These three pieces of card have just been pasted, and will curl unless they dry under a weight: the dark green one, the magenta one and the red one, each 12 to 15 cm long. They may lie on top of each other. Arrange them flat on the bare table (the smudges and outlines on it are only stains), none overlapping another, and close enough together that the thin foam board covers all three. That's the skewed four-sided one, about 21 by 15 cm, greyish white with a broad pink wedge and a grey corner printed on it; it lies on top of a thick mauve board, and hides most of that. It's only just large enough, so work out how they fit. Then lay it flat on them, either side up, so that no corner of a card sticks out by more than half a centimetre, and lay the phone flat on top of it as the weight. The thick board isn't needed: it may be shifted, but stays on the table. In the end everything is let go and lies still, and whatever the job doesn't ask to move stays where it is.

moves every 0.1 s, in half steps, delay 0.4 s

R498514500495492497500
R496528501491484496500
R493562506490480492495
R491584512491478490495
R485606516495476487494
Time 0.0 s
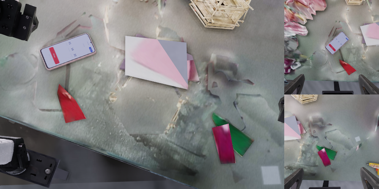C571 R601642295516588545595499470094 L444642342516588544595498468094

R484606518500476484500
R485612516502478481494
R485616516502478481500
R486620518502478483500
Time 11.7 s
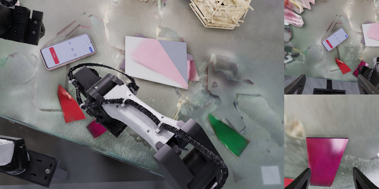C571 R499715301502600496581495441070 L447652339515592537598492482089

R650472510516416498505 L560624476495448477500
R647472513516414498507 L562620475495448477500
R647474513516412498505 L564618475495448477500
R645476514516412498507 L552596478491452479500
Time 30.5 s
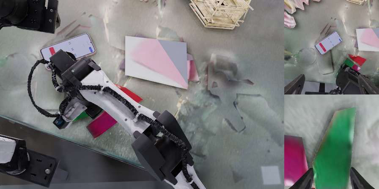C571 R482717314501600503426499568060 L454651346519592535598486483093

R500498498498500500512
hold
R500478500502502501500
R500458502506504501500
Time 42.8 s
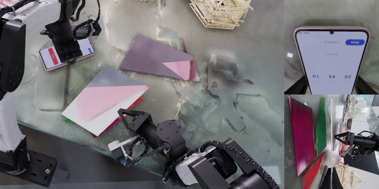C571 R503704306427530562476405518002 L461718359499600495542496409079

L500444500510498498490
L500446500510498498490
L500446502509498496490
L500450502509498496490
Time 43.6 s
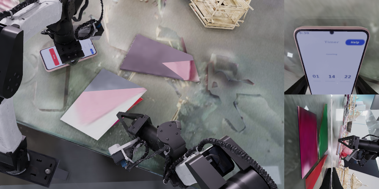C571 R503705304425529559476404517002 L463712357499600496542497409079

hold
hold
hold
hold
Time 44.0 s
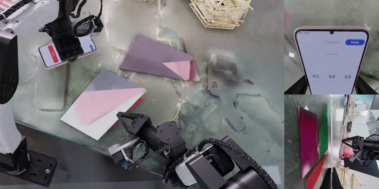C571 R503705304425529559476404517002 L463708357500600499543499410079

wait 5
R500502502500502500523
R500502502500502500523
R500502502500502500517
hold
hold
hold
R500500502500500500524
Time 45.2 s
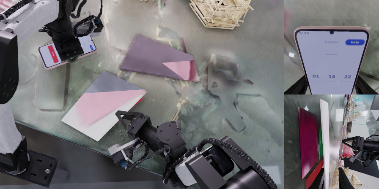C571 R502705304425529559476404517023 L463708357500600499543499409079

R500500502500500500524
R500500502500500500513
hold
hold
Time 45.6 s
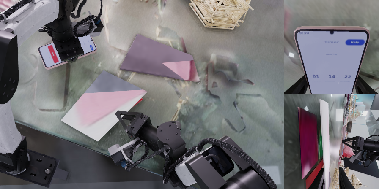C571 R502705304425530559476404517029 L463708357500600499543499409079

hold
R500500502500500500524
R500498502500500500524
R500500502500500500513
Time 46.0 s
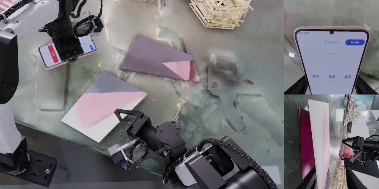C571 R502705304425530559476405517047 L463708357500600499543499409079

hold
hold
hold
R500498500500500500524
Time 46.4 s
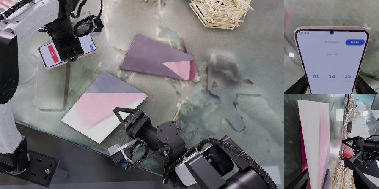C571 R502705304425530559476405517070 L463708357500600499543499409079

R500498500500500500524
R500500500500500500513
hold
hold
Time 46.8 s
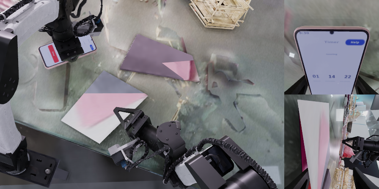C571 R502705304425530559476405517076 L463708358501600499543499409079

hold
hold
R502498500
R503498497 L511502485500488498490
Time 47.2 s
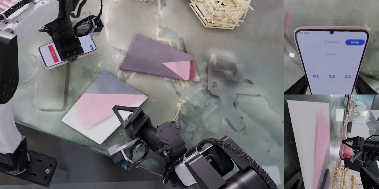C571 R502705304425530559476405517093 L463708358501600499543499409079

R505498495 L521502475500474498490
R510496490 L542502441500462498490
R515496484 L555504409500456498490
R527490473497500497500 L567496380500452498490
R534480470493498496500 L572484375501450498490
R549466462491496496500 L572482379505450497490
R557470454486492493500 L570488377503448497490
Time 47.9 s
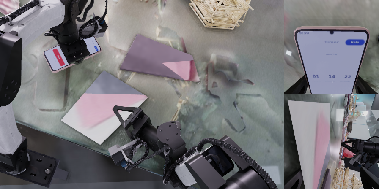C571 R503706303425531559475405518093 L468710354500600499550499414079

R566480448484486493500 L560496386501450498490
R570486447482482494500 L550500398499452496490
R560494459485486495500 L540518431503458493490
R548496468489488496500 L533536455504466491490
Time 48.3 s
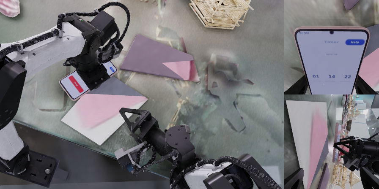C571 R508699301426529560476404518093 L482709334500600498563499422079

R523504476491492498500 L515542476504480493490
R511504487496496499500 L501542485501492496490
R501504487 L487532489498496500490
R500504490 L480524486495498505490
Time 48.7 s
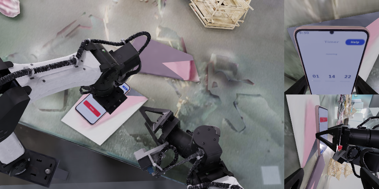C571 R520690299426528561477404516093 L492711318501600499574499433079

R500504490 L480518486495498505490
R500504490 L480514486495498505490
R500504490 L480514486495498505490
R500504490 L480514486495498505490
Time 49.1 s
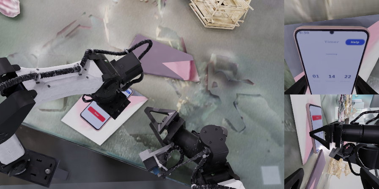C571 R523689299426529561477404517093 L494715317503600501577498436079

R500504490 L480514486495498505490
R500504490 L480514486495498505490
R500504492 L483512490
R501504494 L490508492
R501504498 L495504497
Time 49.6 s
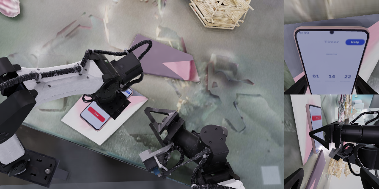C571 R523689299426529560477404517093 L493715316503600501577498436079

hold
hold
hold
hold
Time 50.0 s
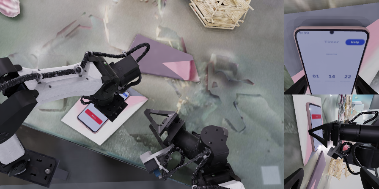C571 R523689298425529559476404517093 L491717315501600499577499436079

L500500500500500500516
L500500500500500500516
L500498500500500500512
hold
L498490499
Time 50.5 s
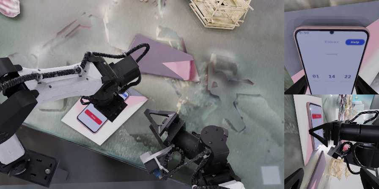C571 R523690298425529559476404517093 L491717315501600499577499437080

L493482496499500502500
L488460493497500505500
L483438490496500507500
L483402488496500507500
L485372489495500505500
L490378492498500500500
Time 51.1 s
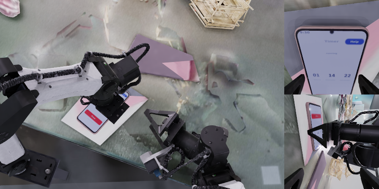C571 R523690298425529559476404517093 L491717315500600499577499437093

L493396496500500500500
L495436495500500500500
L500462500501500498500
L500474500
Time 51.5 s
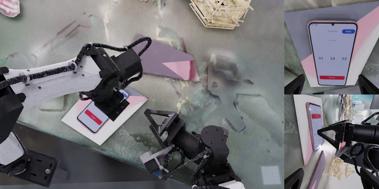C571 R523690298425529559476404517093 L491706315499600498577499437093

L500476498
L500476498
L500476498
L500476500
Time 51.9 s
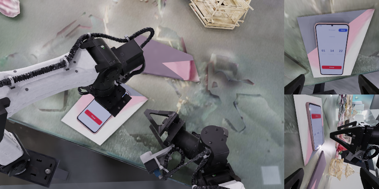C571 R523690298425529559476404517093 L491698315500600498577499437093

L500476500
L500476500
L500480500
L500490500
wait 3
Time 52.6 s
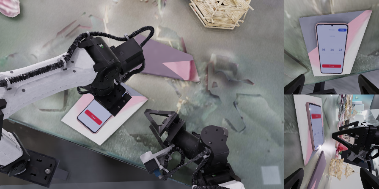C571 R523690298425529559476404517093 L491696315501600499577499437093

hold
hold
hold
hold
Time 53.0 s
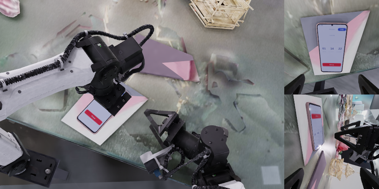C571 R523690298425529559476404517093 L491695315501600499577499437093

hold
hold
hold
hold
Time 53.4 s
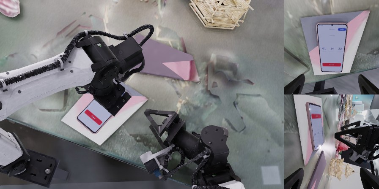C571 R523690298425529559476404517093 L491695315501600499577499437093

hold
hold
hold
hold
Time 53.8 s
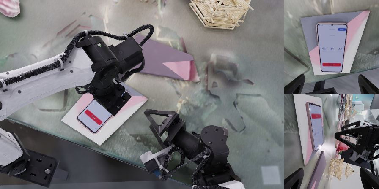C571 R523690298425529559476404517093 L491695315501600499577499437093

done
